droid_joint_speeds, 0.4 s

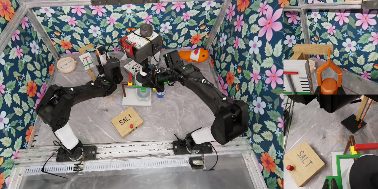R joints 23 77 66 -42 -45 -43, 259 -68 241, 11 82 -57, 99 -14 0, 0. L joints -40 99 62 36 -72 -1, 429 161 280, 84 54 0, 54 -84 -1, 17. Camera -188 -35 875, 53 -2 -85, -5 -100 -1

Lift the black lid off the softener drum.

[-0.06, 0.25, 0.70, -0.57, 0.32, 0.09, 0.87, -0.03, 0.00, 0.03, -0.03, -0.06, 0.00, 1.00]
